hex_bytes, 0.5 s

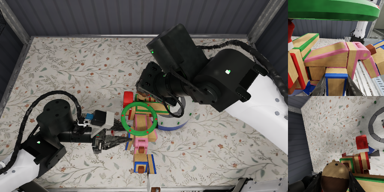R 10 426 266, -46 79 41, 80 57 -19, 41. L -35 506 165, 99 13 1, 1 -3 -100, 31. Camera 709, 1 87 49, 100 -2 0

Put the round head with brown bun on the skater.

7ED81D84482480180DFF58018018077FF8087FBFFF
